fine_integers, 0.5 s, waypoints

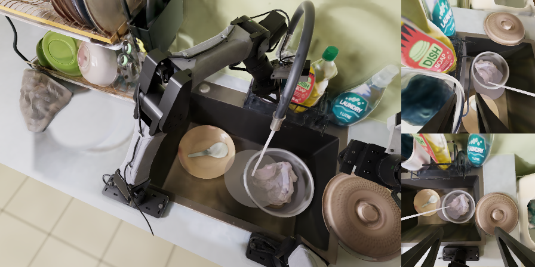R 233 -278 453, 46 0 -89, -1 -100 -1, 92. L 407 -69 372, 3 -64 -77, -99 -10 4, 35. Camera -38 4 907, 41 16 -90, 37 -93 1
23274,-27779,45298,-30490,172,-7384,9160,40727,-6914,37198,19140,-17075,6540,3465

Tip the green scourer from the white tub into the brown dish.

23294,-27777,45311,-30488,162,-7401,9166,40745,-6917,37108,19134,-17028,6462,0
